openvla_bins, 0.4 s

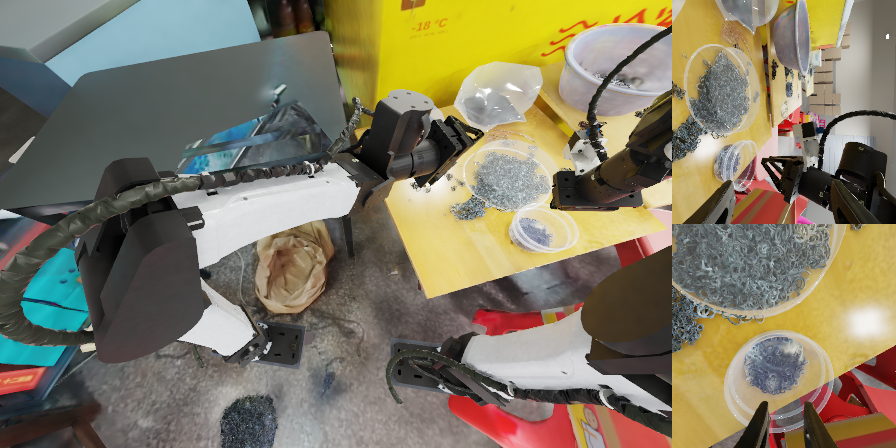R 460 -40 439, 33 24 91, 94 4 -35, 25. L 233 -138 400, 90 -27 34, 20 -43 -88, 65. Camera 548, -11 -44 -89

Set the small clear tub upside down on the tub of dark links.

146 142 117 134 116 184 66 159 159 148 177 144 144 180
